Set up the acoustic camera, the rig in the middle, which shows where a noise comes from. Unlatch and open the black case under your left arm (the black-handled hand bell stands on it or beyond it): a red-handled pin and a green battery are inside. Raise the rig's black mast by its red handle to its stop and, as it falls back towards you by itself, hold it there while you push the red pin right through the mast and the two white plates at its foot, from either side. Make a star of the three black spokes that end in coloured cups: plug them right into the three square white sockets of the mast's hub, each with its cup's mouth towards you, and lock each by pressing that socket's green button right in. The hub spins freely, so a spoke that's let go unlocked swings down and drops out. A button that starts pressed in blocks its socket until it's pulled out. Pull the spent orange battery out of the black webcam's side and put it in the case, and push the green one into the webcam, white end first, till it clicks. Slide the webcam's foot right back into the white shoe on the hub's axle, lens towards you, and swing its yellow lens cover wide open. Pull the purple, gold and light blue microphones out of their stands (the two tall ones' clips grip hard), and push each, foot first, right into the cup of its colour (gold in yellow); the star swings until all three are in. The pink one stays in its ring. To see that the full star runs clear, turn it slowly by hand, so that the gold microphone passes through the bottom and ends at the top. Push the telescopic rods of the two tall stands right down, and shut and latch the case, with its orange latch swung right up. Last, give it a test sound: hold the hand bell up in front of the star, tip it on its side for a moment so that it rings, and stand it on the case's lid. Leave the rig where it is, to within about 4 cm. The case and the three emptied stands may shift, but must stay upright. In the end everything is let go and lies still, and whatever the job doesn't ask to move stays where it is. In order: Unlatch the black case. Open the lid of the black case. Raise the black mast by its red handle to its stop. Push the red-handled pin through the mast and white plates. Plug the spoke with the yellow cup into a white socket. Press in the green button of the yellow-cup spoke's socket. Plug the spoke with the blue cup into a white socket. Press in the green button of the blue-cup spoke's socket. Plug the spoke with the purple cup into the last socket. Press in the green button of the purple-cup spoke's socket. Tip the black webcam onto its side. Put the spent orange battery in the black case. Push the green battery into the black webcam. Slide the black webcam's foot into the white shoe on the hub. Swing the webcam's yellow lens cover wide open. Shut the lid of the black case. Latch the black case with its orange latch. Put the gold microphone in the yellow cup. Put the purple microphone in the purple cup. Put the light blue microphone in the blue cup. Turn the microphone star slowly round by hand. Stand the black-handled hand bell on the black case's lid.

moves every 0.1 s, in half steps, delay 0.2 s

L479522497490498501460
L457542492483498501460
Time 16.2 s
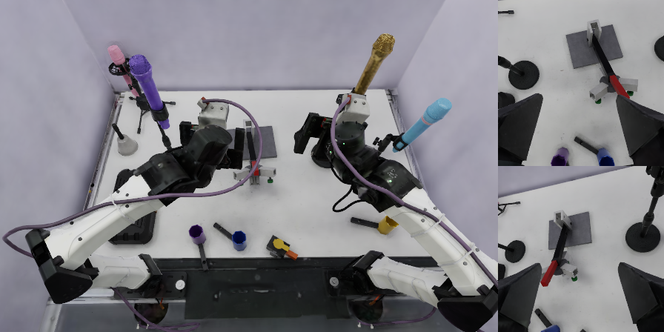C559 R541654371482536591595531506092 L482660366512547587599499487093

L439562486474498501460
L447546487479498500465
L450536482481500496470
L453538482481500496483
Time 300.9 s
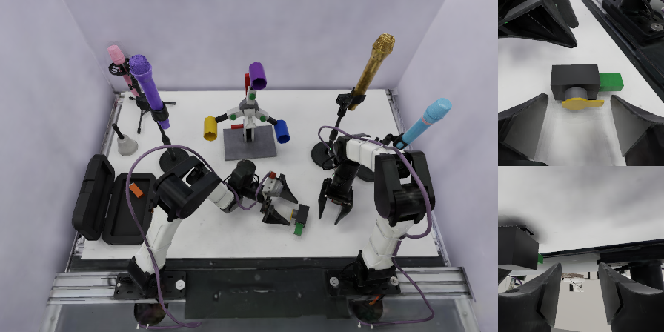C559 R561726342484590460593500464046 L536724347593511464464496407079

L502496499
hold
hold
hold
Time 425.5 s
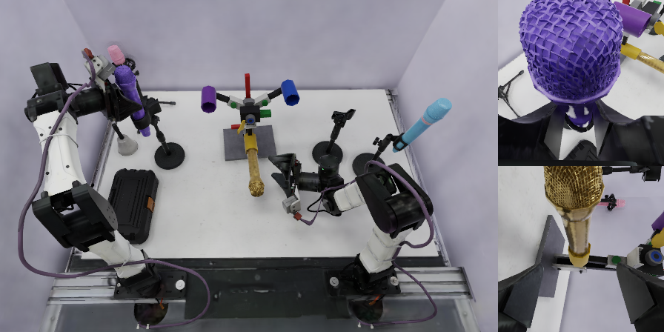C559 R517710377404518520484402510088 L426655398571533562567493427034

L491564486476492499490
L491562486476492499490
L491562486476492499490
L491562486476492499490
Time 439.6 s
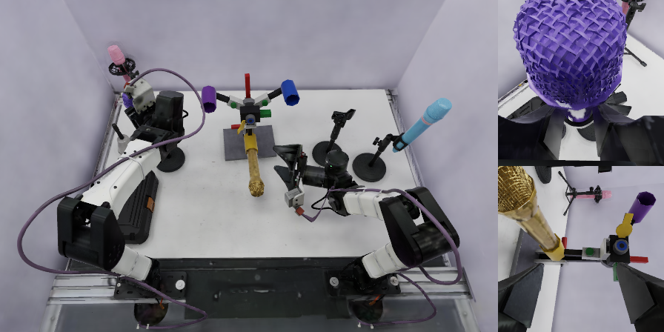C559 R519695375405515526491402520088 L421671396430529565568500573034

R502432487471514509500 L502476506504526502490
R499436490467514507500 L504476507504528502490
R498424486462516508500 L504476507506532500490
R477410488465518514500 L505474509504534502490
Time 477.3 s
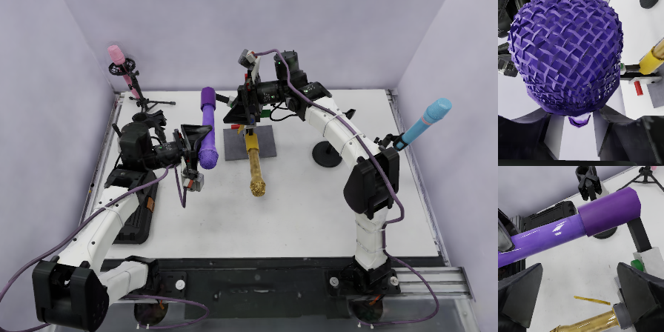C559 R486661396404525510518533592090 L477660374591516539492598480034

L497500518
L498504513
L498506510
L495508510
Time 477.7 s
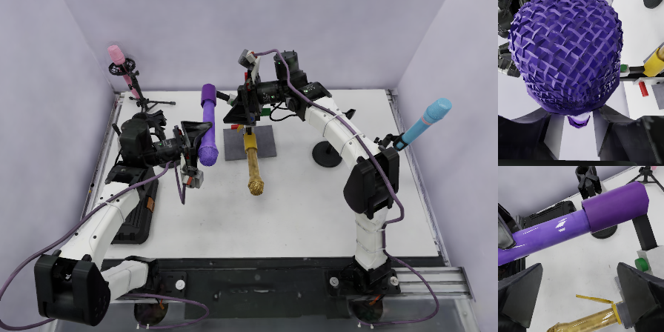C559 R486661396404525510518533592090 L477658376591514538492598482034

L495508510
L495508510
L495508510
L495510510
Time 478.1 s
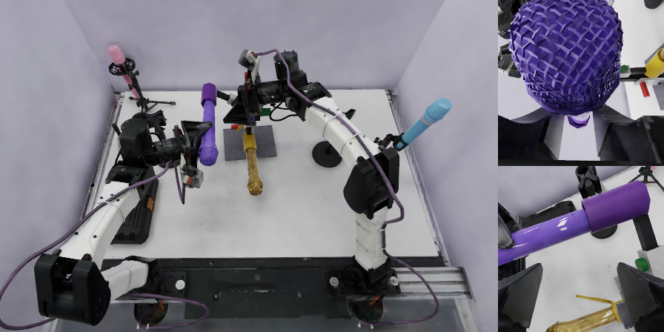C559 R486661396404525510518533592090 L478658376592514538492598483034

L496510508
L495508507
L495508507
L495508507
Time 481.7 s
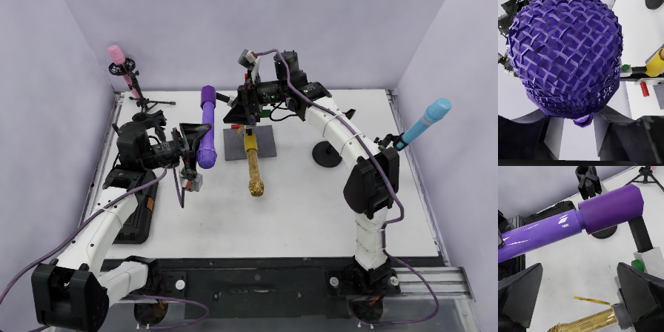C559 R486661396404525510518533592090 L477657373591514539492598483034

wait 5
L497504503
L496504501
L496504501
L496504501
L496502508
L496504514
L496502514
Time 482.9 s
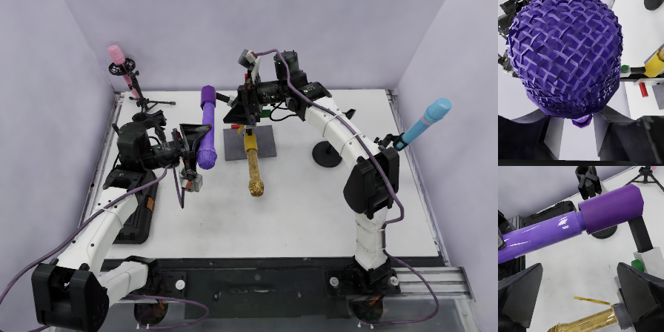C559 R486661396404525510518533592090 L477658373591514538492598483034

L496498517
L494494518
L494494521
L492494522
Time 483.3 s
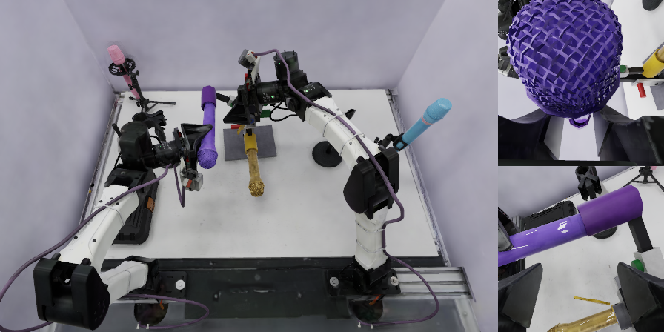C559 R486661396404525510518533592090 L477659374592514538492598482034

L494494518
L496492514
L493492514
L493492514
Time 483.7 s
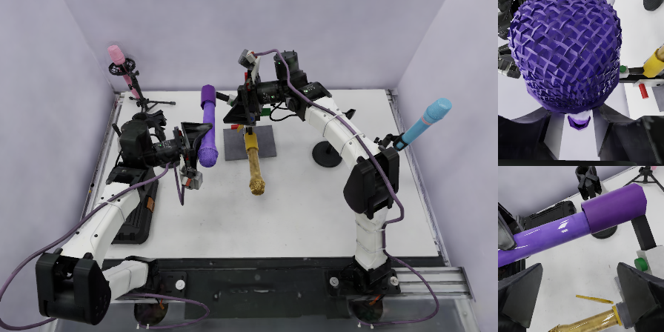C559 R486661396404525510518533592090 L477659375592513536492598483034

L493492514
L493492514
L493494514
L492498512
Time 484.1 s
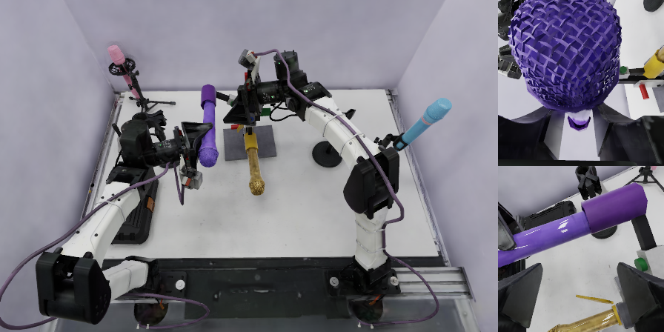C559 R486661396404525510518533592090 L478659376592513536493598483034

L492502509
L494504508
L494504508
L494504508
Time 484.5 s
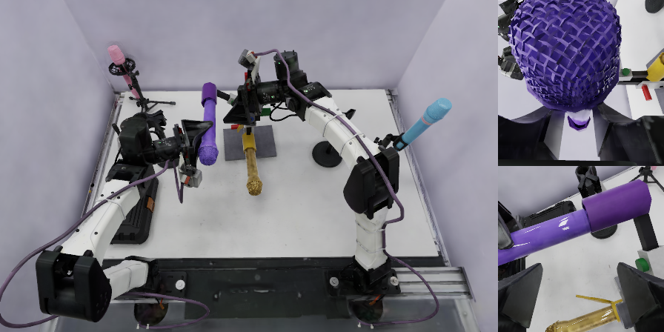C559 R486661396404525510518533592090 L478658376593513535492598483034

L494504508
L494504508
L494504508
L495504507
L495504507
L495502507
L495504507
L494502505
L495502507
L494502505
L495502504
L495500504
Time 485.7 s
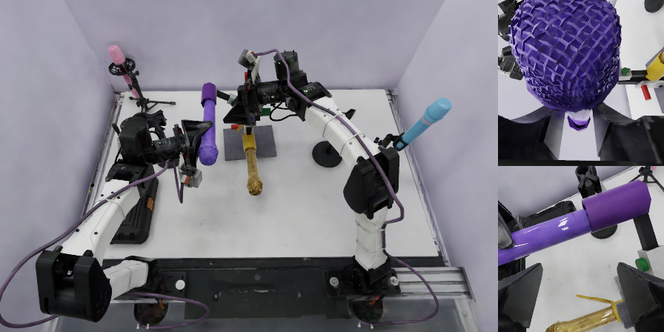C559 R486661396404525510518533592090 L478658376593513535492598483034

L497500503
hold
hold
hold
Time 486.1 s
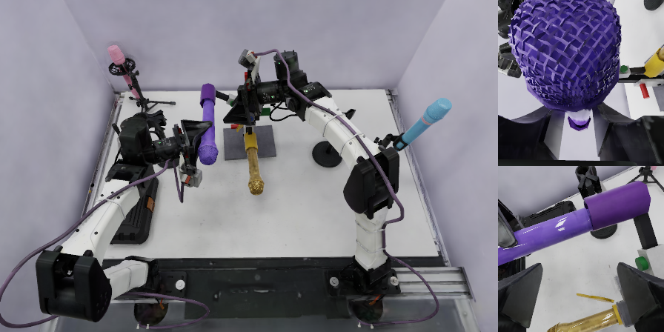C559 R486661396404525510518533592090 L477659376592514536492598482034

L500498494
L501496489
L502496487
L503494482
L503494476500500500490
L505492475
L508494475
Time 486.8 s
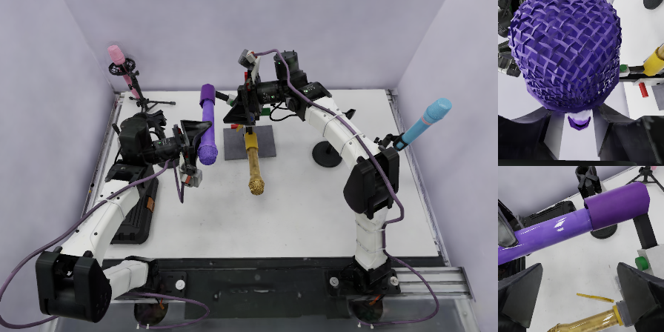C559 R486661396404525510518533592090 L477659377591515538492598482034

L516490466502512496490
L520486462503518495490
L524484457503520495490
L524482457503522495490
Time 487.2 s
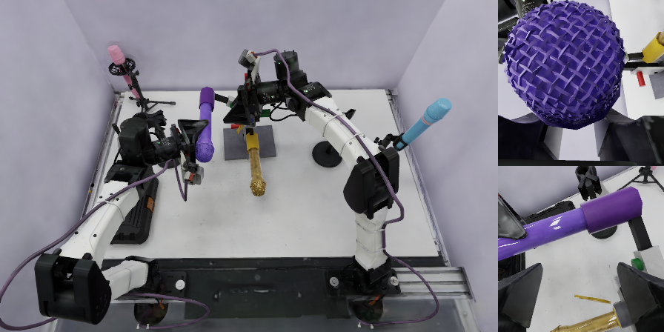C559 R486661396404525510518533592090 L474660379588517545491597479034

L523482459503520495490
L523484465503520495490
L522490471502518496490
L520496478500516497490
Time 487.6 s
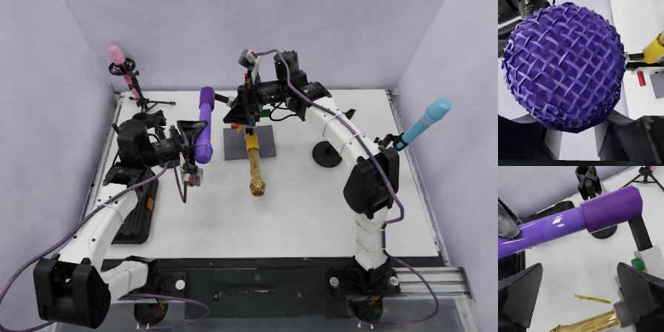C559 R486661396404525510518533592090 L474658377588516544492598481034

L517500483500514497490
L512500487500512497490
L511500491499508498490
L506500495
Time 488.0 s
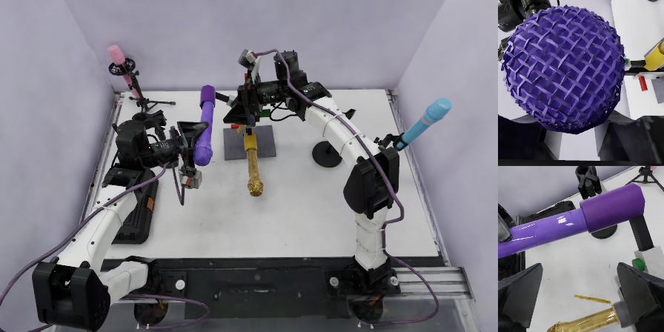C559 R486661396404525510518533592090 L476658375590515541492598482034

L506502498
L504502499
L504502499
L504502499
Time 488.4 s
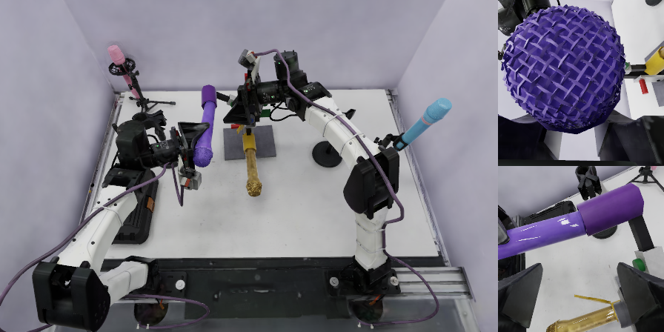C559 R486661396404525510518533592090 L476658374591514539492598483034

L504502499
L504502499
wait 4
L506500498500492500490
L512498492500480503490
L509498495500480503490
L499500496500482503490
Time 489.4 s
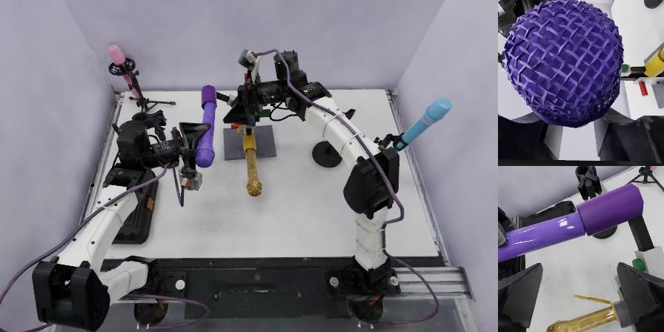C559 R486661396404525510518533592090 L478658374591515539492598482034

L482508513498484501490
L475516526497482503490
L476516531497482503490
L477518535497484503490
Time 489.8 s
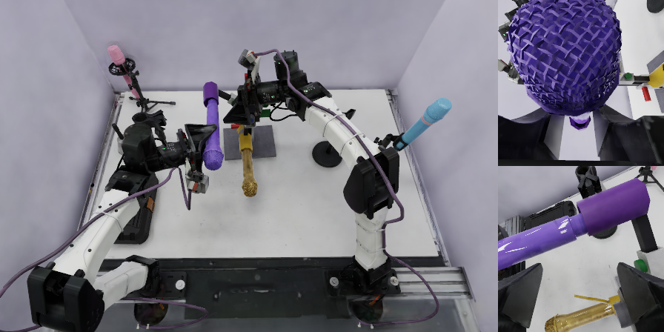C559 R486661396404525510518533592090 L481656371591514539492598484034

L477516538500484503490
L477514541500484503490
L477508532500486503490
L478504527501486502490
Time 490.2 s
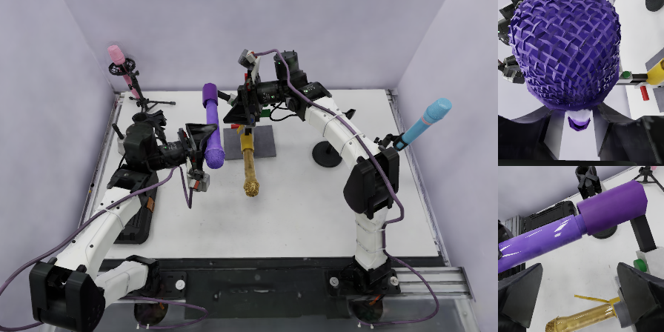C559 R486661396404525510518533592090 L481658374590515540492598482034

L480498522504486502490
L478496521504486502490
L478494521504486502490
L478496521504486502490
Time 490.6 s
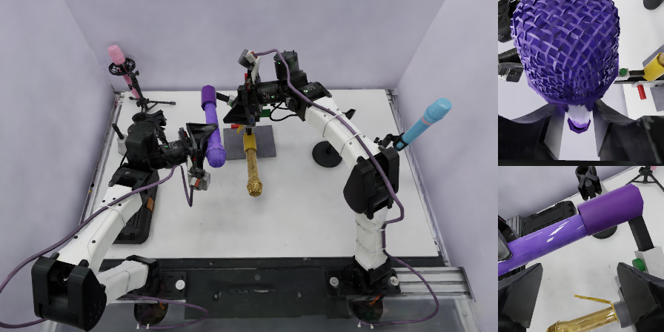C559 R486661396404525510518533592090 L481659375590516540492598481034

L480494520504488502490
L481494518504488502490
L488494513504490502490
L492494509504494502490
L495494507
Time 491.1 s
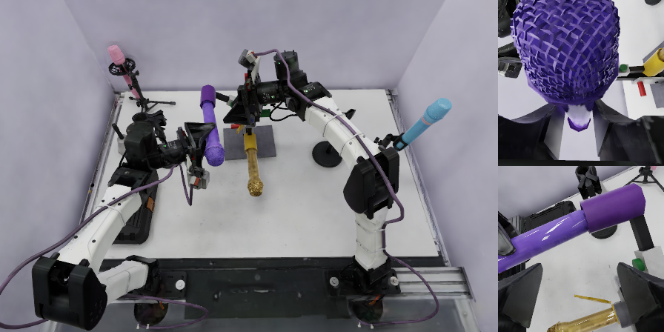C559 R486661396404525510518533592090 L479659376589516543492598481034

L497492503
L497492503
L498492501
L498492501
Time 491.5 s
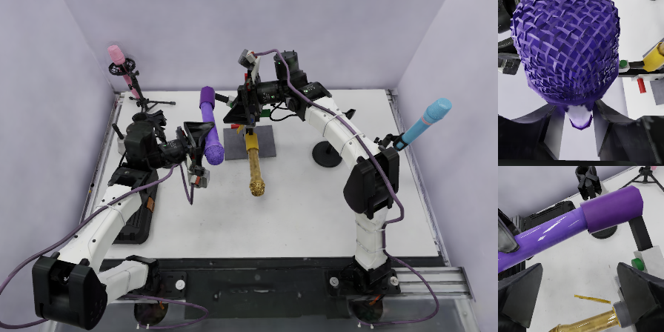C559 R486661396404525510518533592090 L479659377588516544492598481034

L498492501
L498492501
L498492501
L498494501
L498496501
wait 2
L500496494
L501496489
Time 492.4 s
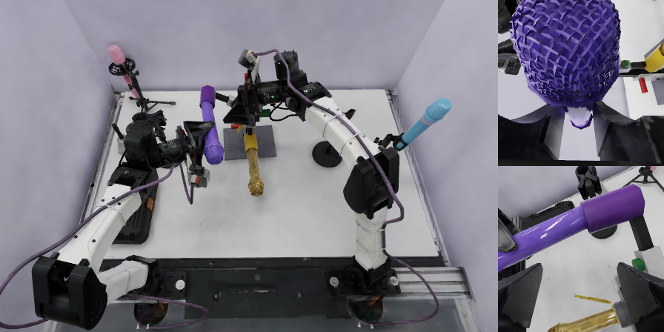C559 R486661396404525510518533592090 L479659377588516544492598481034

L500496487
L501496483
L502494477499500498490
L503496476
L505498478
L506502482
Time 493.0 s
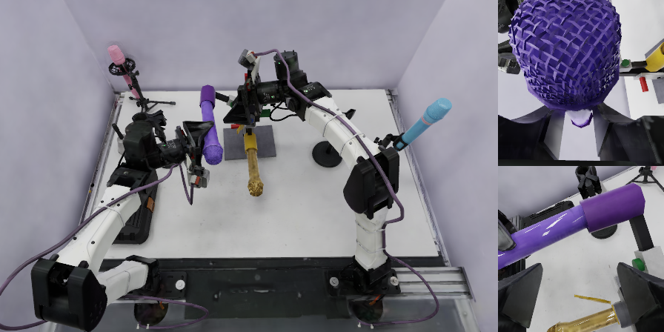C559 R486661396404525510518533592090 L478658376588516545492598482034

L507506484
L509508482494504500490
L509508482494504500490
L508508485494504500490
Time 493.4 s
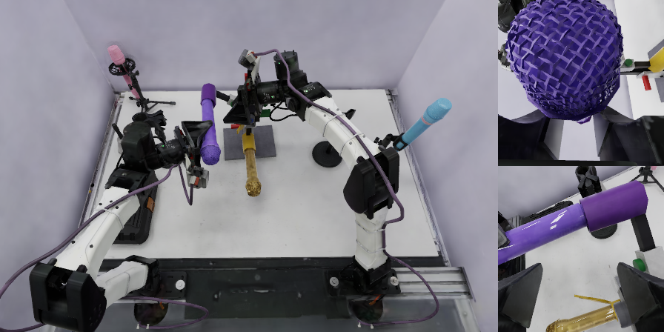C559 R486661396404525510518533592090 L478657376587515546492598483034

L505510488
L506512492
L506514495
L505514496
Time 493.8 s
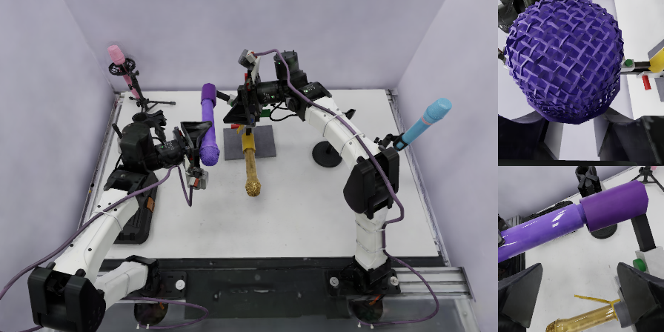C559 R486661396404525510518533592090 L478656375587515546492598483034

L503514497
L503512497
L503508497
L503504497
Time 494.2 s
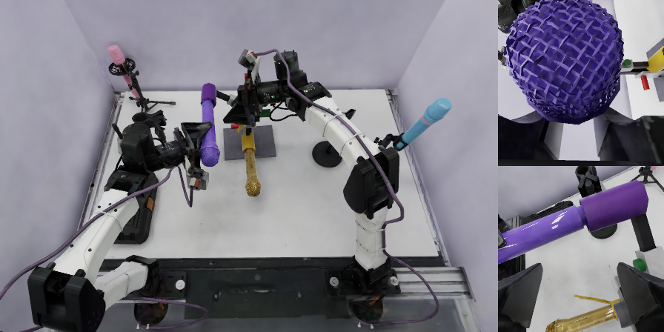C559 R486661396404525510518533592090 L478657374587516546492598482034

L503502497
L503504497
hold
hold
hold
